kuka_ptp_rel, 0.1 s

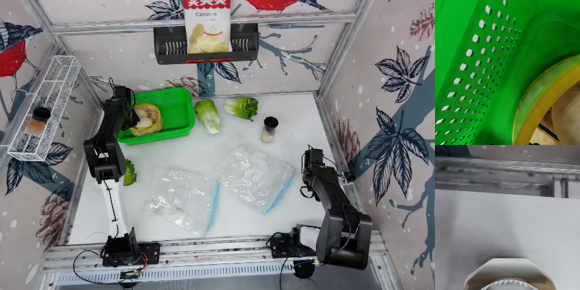R joints -12 70 37 -45 35 72, 187 -444 65, 5 -60 -80, -100 -7 -1, 48. L joints 4 138 124 -55 -13 -25, 551 387 61, 32 26 -91, 53 -85 -6, 24. Camera -141 -18 969, 53 -1 -85, -4 -100 -2

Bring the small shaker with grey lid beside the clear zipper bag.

R: PTP_REL {A1 0.79, A2 -0.64, A3 1.26, A4 -2.03, A5 0.00, A6 0.07}
R: GRIP(4.1)
L: GRIP(24.3)
